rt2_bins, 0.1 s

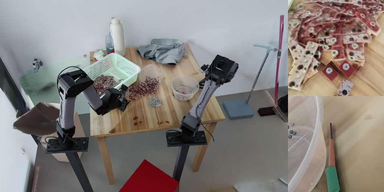R 363 -456 40, 31 74 -60, 79 -55 -26, 31. L 279 2 20, 65 -55 -52, -65 -76 -1, 30. Camera -654 -44 1064, 68 -4 -73, -6 -100 0

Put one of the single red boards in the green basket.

0 128 128 128 128 128 128 170 128 128 128 128 128 128 176
